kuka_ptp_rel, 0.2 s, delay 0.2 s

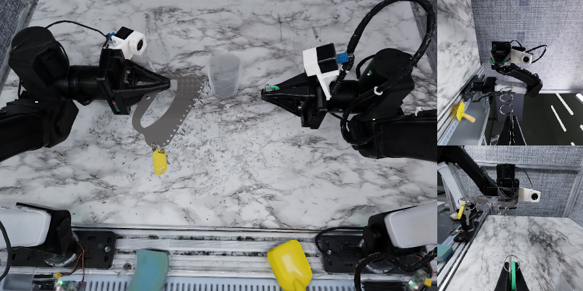R joints 13 81 23 64 -76 4, 229 -86 217, 3 100 1, 100 -3 4, 5. L joints -10 73 27 46 80 -91, 224 96 249, 0 -100 1, -1 1 100, 2. Camera -136 -7 707, 47 1 -88, 2 -100 -1

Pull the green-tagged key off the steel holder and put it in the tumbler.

R: PTP_REL {A1 -0.94, A2 -0.38, A3 -0.46, A4 0.47, A5 -0.70, A6 0.02}
R: GRIP(0.0)
L: PTP_REL {A1 2.10, A2 -0.37, A3 -0.10, A4 -0.43, A5 2.11, A6 0.09}
L: GRIP(0.0)
